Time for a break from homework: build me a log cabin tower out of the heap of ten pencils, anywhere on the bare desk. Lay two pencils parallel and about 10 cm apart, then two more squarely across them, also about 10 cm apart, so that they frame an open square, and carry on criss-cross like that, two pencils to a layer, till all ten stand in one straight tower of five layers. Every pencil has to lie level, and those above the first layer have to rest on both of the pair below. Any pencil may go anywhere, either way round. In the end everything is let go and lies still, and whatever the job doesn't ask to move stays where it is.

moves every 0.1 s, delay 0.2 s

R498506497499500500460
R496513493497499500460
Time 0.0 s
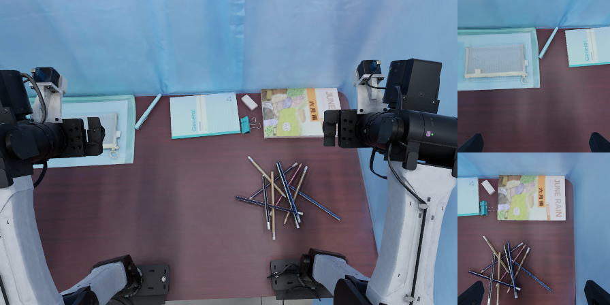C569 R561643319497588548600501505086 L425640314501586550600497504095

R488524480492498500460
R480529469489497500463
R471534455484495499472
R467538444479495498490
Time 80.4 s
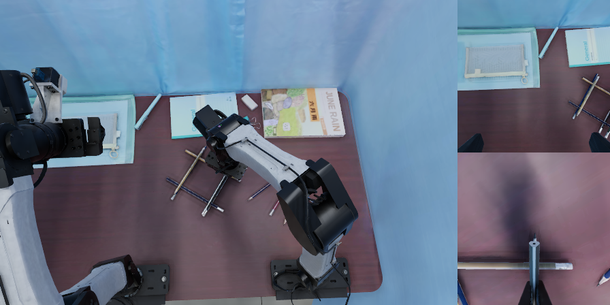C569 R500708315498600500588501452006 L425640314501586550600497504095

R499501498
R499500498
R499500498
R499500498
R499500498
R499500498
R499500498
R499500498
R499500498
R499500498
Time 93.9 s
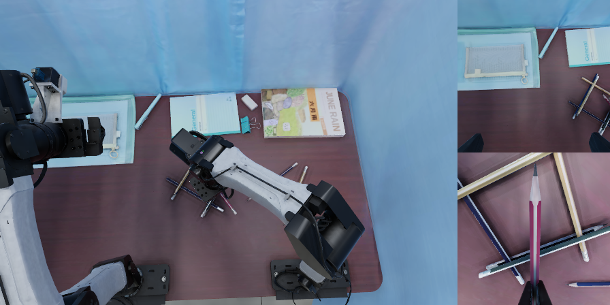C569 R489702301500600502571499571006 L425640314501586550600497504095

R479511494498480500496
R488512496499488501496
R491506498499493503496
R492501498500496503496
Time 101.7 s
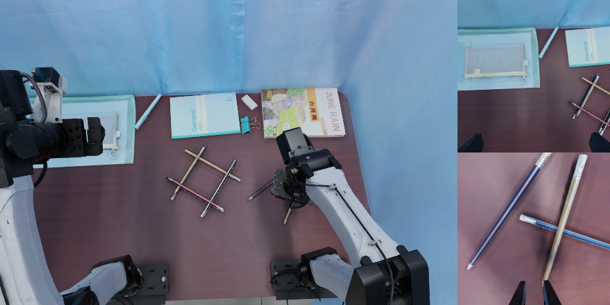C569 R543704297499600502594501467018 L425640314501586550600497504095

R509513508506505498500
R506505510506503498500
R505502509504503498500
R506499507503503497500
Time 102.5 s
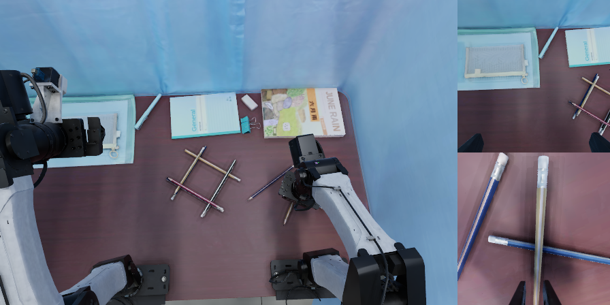C569 R546710297499600505592502462018 L425640314501586550600497504095

R506497503502502497500
R506497503502502498500
R506497503502502498500
R506497503502502498500
R506497503502502498500
R506497503502502498500
R506497503502502498500
R505497503502502498500
R505497503502502498500
R505497503502502498500
R505497503502501498500
R505497503502501498500
R504497503502501498500
R504497503502501498500
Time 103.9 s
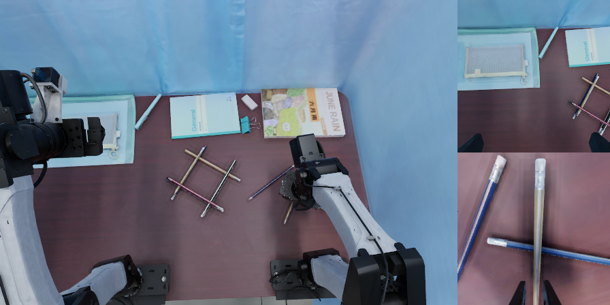C569 R546710298500600505592502461018 L425640314501586550600497504095

R504497503502501498500
R504497503502501498500
R504497503502501498500
R504497503502501498500
R504497503502501498500
R503497503
R502497503
R501497503
R501497503
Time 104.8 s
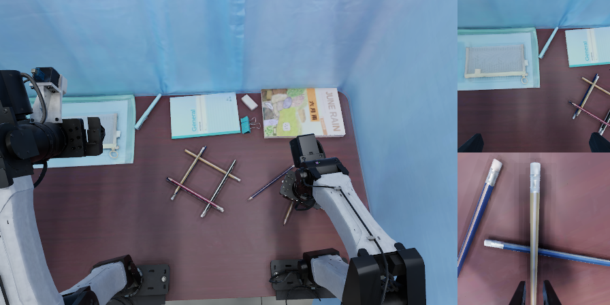C569 R547710298501600505592501461018 L425640314501586550600497504095

R500497503
R500503502
R500507502
R500510501
R500512499
R500512499
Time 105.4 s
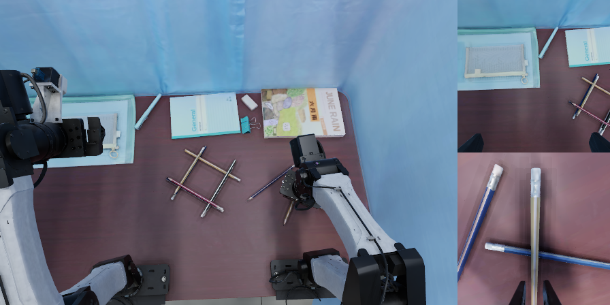C569 R547711298501600507592501460018 L425640314501586550600497504095

R500512499
R501513499
R501511499
R500508499
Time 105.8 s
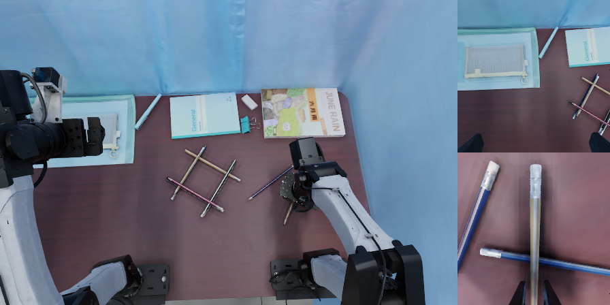C569 R547713298501600508592502460018 L425640314501586550600497504095

R500505499
R500504498
R500504497
R500505496
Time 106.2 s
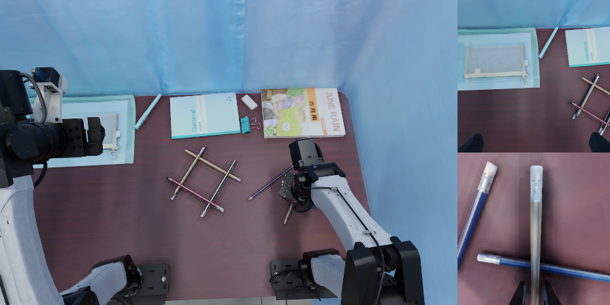C569 R547714299501600508592502460018 L425640314501586550600497504095

R501505496
R500504496
R500504497
R500504497
R500504497
R500504497
R500504497
R500503497
R501502497
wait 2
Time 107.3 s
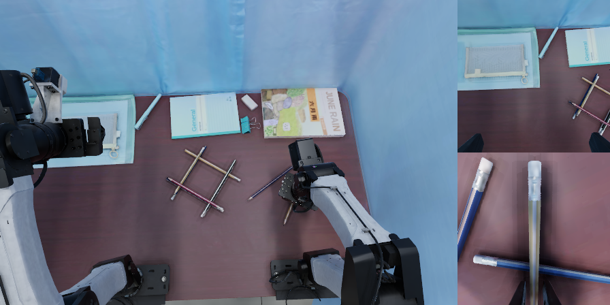C569 R547715298501600507592501460018 L425640314501586550600497504095

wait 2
R500500499500501499482
R500500500500501499482
R500500500500500499495
hold
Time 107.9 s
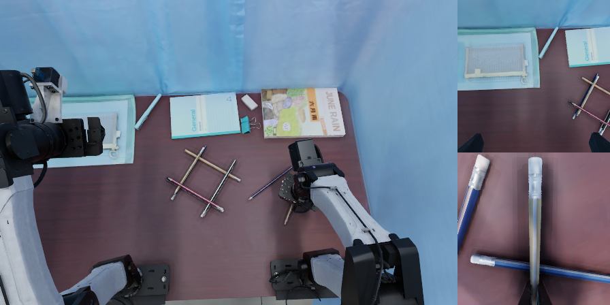C569 R548715298502600507591501459006 L425640314501586550600497504095

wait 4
R500493500
R500485500
R499473500
R497461503501498501496
R484461509501490501496
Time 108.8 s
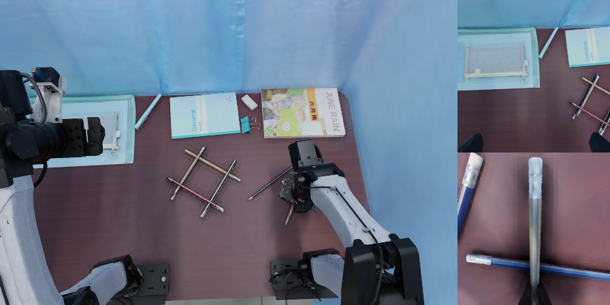C569 R548714297503600505591499459006 L425640314501586550600497504095

R471467510499482501496
R454478513497469501496
R445485517495460501496
R441489521495454501496
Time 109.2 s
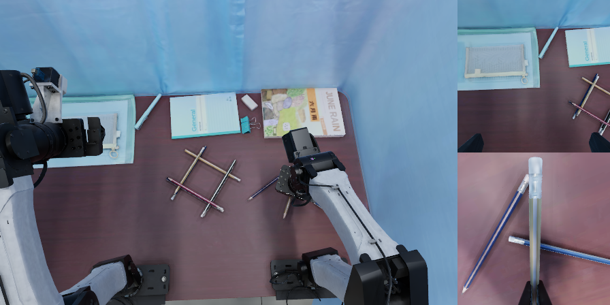C569 R540703302502600508597500474006 L425640314501586550600497504095

R441490523496450502496
R441492522496448502496
R442493521496447502496
R440495520496447502496
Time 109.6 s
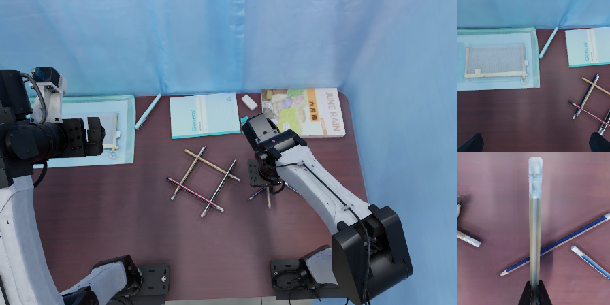C569 R522701309501600505598498522006 L425640314501586550600497504095

R440497520495447501496
R442498518495451501496
R446500517495456501496
R460506510495467501496
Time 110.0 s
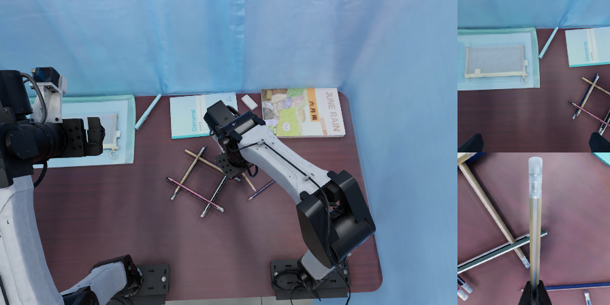C569 R503701318501600503574497567006 L425640314501586550600497504095

R471511505496475501496
R485513498496485501496
R490513497496491502496
R492507499498495503496
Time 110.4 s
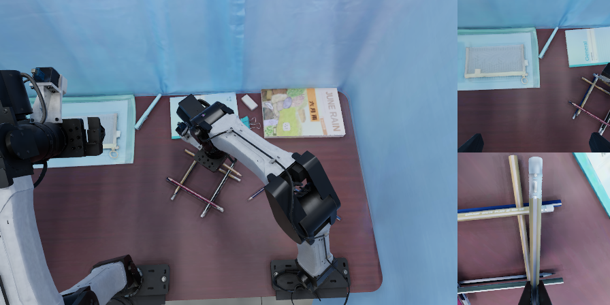C569 R494705321502600501553498585006 L425640314501586550600497504095

R493504499498497503496
R494503498498497503496
R495503497497498502496
R495503496497498502496
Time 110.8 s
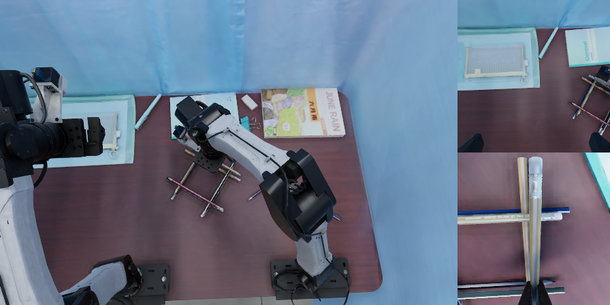C569 R493706322502600502551497586006 L425640314501586550600497504095

R495503496497498502496
R495503496497498502496
R495503496497498502496
R495503496497498502496
R495503496497498502496
R495502496497499502496
R496501497498499502496
R497499499
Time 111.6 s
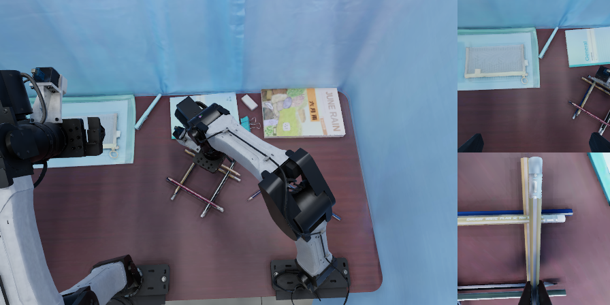C569 R493707321501600500550499587006 L425640314501586550600497504095

R498498500
R498498500
R499498500
R499498500
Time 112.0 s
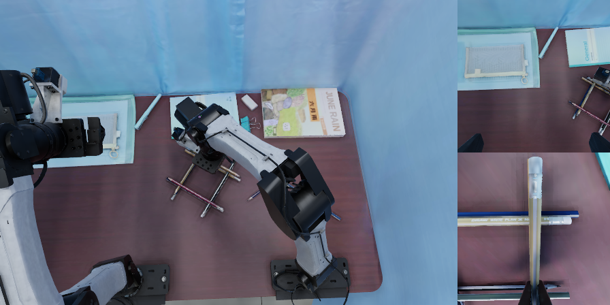C569 R492707321501600499549500587006 L425640314501586550600497504095

R499498500
R499498500
R499498500
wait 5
R500502501
R500505501
R499508500
R500511500
R501513499
R501513498
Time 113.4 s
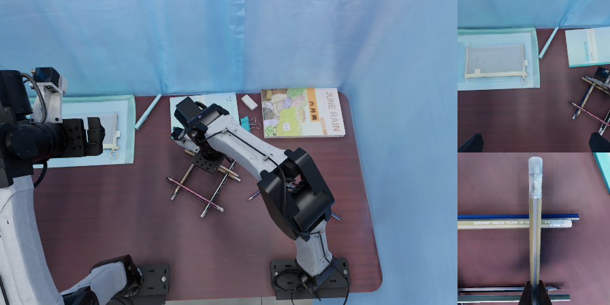C569 R492708321499600500549500587006 L425640314501586550600497504095

R501511498
R501509498
R501508498
R502508498
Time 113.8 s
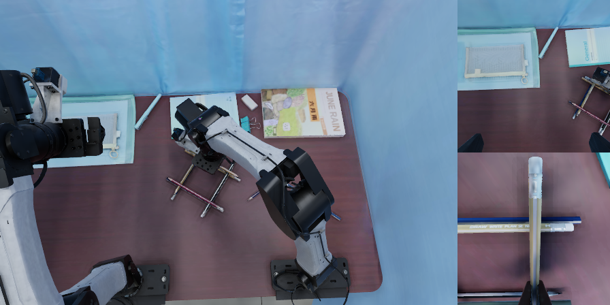C569 R491709322499600500549500587006 L425640314501586550600497504095

R502508497
R502508497
R502508497
R502507497
R502507497
R502507497
R502507497
R502507497
R502507497
R502507497
R502507498
R501505498
R500502500
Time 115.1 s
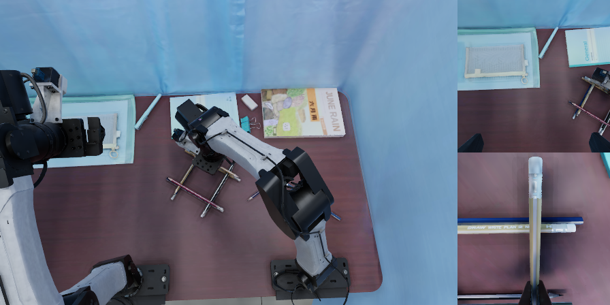C569 R492711321500600499549501587006 L425640314501586550600497504095

hold
hold
R500500500500500500514
R500500500500500500514
R499500500500500500511
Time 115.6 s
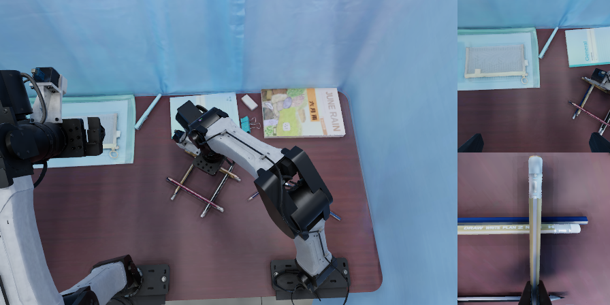C569 R492711321500600499549501587007 L425640314501586550600497504095

hold
hold
hold
R499492500
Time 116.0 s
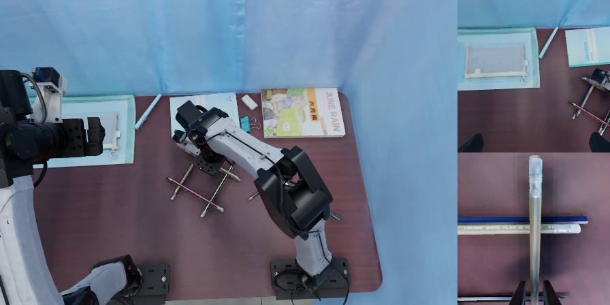C569 R492711321500600499549501587018 L425640314501586550600497504095

R499484500
R501472500
R502461500
R519464493
R536469486500501501500
R559475476500502501500
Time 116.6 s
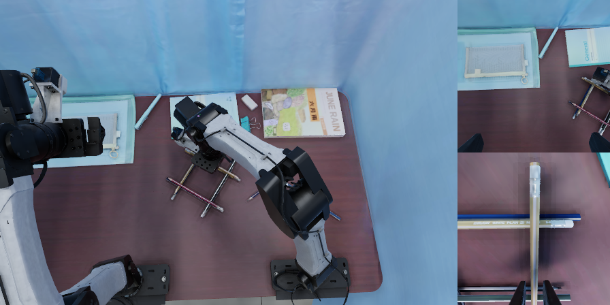C569 R492706321501600499549501587018 L425640314501586550600497504095

R572479474501503500500
R576485473502503501500
R574488475503501501500
R573492477504501501500
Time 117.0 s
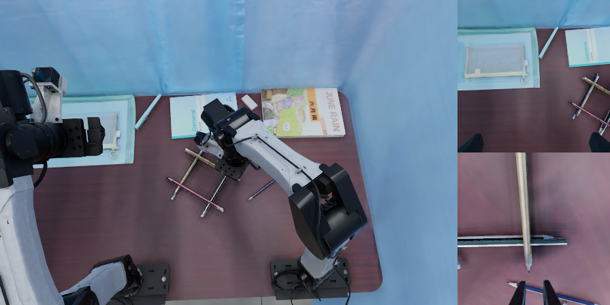C569 R513701312502600496553503585018 L425640314501586550600497504095

R572494477504500501500
R571498477504499501500
R570500477504498500500
R562504479503496500500
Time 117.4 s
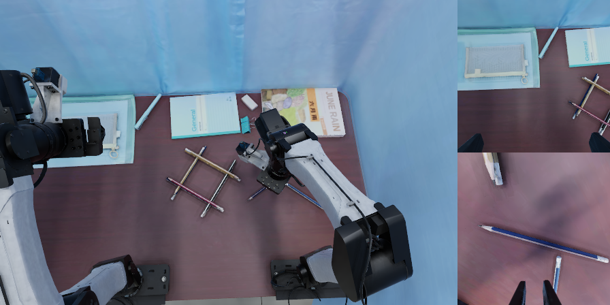C569 R538701304500600496559503581018 L425640314501586550600497504095

R555507482503494500500
R538513488503493499500
R525518492503493499500
R512517498504493499500
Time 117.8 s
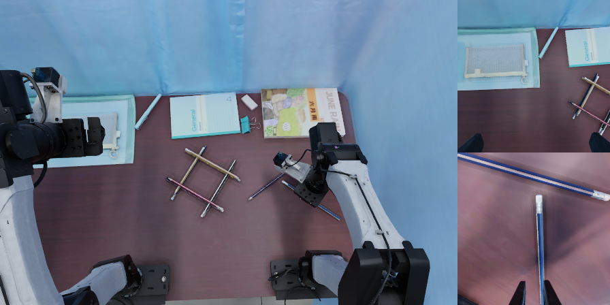C569 R558704297499600496562504578018 L425640314501586550600497504095

R507514503504495499500
R505507505504497499500
R504503505503499499500
R503501502
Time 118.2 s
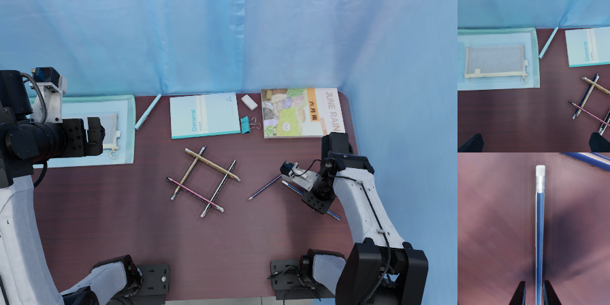C569 R560710297499600497557503582018 L425640314501586550600497504095

R503500500
R503500499
R503500498
R503500498
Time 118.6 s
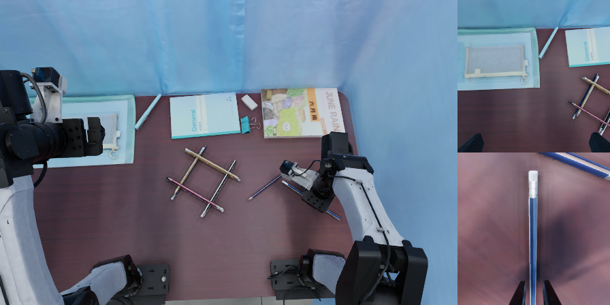C569 R560710297499600499557501582018 L425640314501586550600497504095

R503500497
R502499497
R502499498
R502499498
R502499498
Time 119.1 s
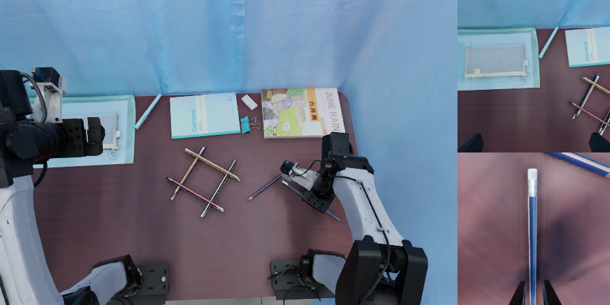C569 R560710297499600498557502582018 L425640314501586550600497504095

R501499498
R501499498
R502499498
R502499498
R501499498
R501499498
R501499498
R502499498
R502499499
R501498499
R501498499
R501498499
R501498499
R501504499
R501508499
R501510500
R501510502
R501510503
R500511502
R500510502
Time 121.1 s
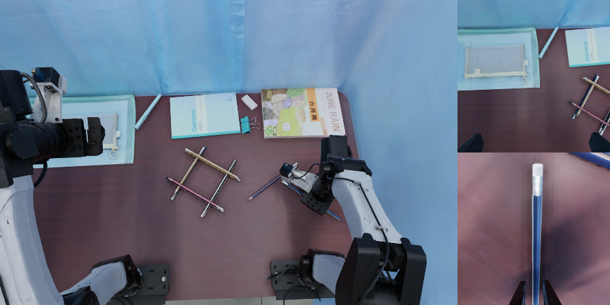C569 R560713296499600498557502582018 L425640314501586550600497504095

R501508502
R501505503
R501503502
R501502501
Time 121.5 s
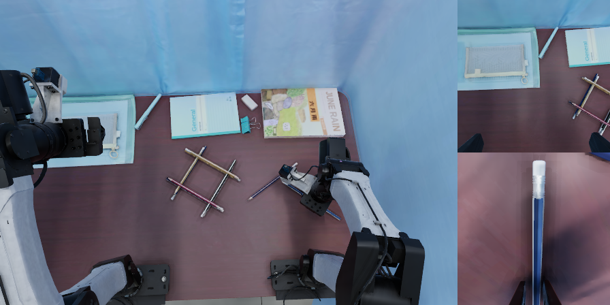C569 R560716296499600499557502582018 L425640314501586550600497504095

R501502500
R501502500
R501502500
hold
hold
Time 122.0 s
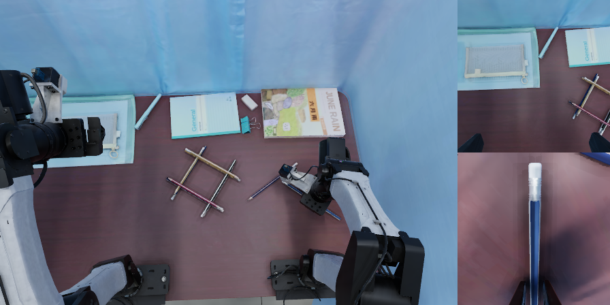C569 R560716297500600499557501582018 L425640314501586550600497504095

hold
R500501500500500499482
R500501500500500499482
R500500501500501500495
hold
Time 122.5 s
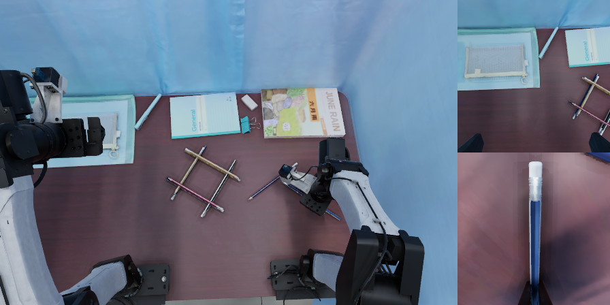C569 R560716297499600499557502582006 L425640314501586550600497504095

hold
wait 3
R500492501
R500484501
R500470501
